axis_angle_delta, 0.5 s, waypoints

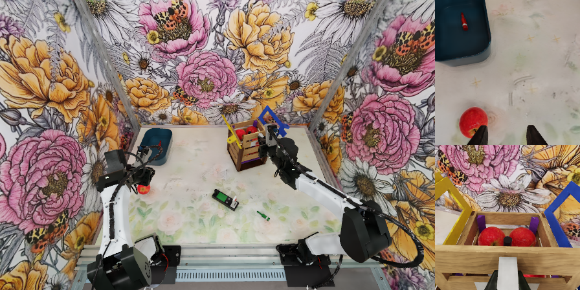R 422 -143 259, 93 31 -21, 32 -95 1, 14. L 278 346 203, 64 -18 -75, -26 -97 1, 36. Camera -138 63 879, 64 -1 -77, 0 -100 1

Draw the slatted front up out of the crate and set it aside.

right position: -0.1 -0.1 4.9; rotation: 0.40 -0.91 0.03 2.7; gripper: 0.8
left position: 0.0 0.0 -0.1; rotation: -0.72 -0.33 -0.61 0.1; gripper: 3.6
